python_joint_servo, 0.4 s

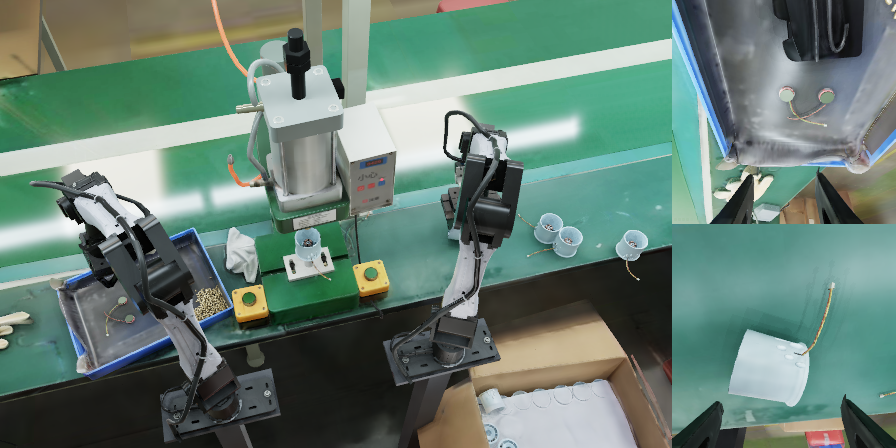R joints -27 103 71 -61 4 -20, 267 -376 67, -8 -3 -100, -12 -99 4, 84. L joints 25 104 83 -68 -14 98, 292 413 122, -8 23 -97, -95 -31 0, 41. Camera -453 118 1215, 56 -14 -82, -25 -97 0
right.servo_j([-0.467, 1.802, 1.233, -1.065, 0.069, -0.343])
right.gripper.move(0.084)
left.servo_j([0.442, 1.817, 1.457, -1.190, -0.237, 1.709])
left.gripper.move(0.041)

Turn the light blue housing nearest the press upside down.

right.servo_j([-0.536, 1.778, 1.259, -1.080, -0.078, 0.695])
left.gripper.move(0.042)
